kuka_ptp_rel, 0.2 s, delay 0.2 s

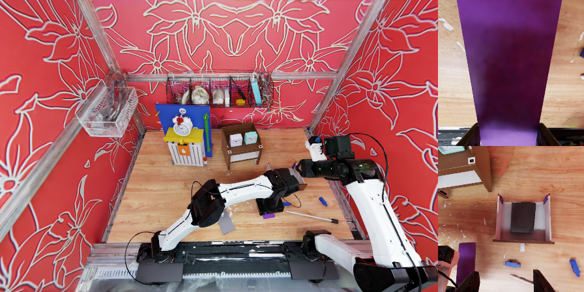R joints 2 58 71 -67 -7 1, 247 -277 267, 57 14 -81, 9 -99 -11, 51. L joints -71 134 121 -72 4 -79, 144 -148 78, -4 -10 -99, 14 -99 9, 51. Camera -153 63 862, 66 0 -75, -1 -100 -1

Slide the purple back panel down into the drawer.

R: PTP_REL {A1 1.52, A2 3.14, A3 2.26, A4 -0.86, A5 -3.43, A6 1.20}
R: GRIP(45.8)
L: PTP_REL {A1 2.40, A2 -5.51, A3 -5.39, A4 2.92, A5 1.38, A6 1.46}
L: GRIP(10.8)
